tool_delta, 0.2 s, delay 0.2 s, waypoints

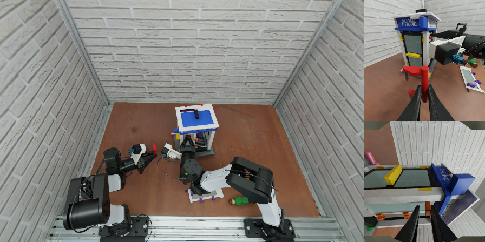R 35 704 454, 7 -6 100, 0 -100 -6, 20. L -128 758 398, 85 13 50, 51 0 -86, 11. Camera 897, 1 78 62, 100 -1 0

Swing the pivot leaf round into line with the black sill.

R498505499501521502499 L501500500499500500489
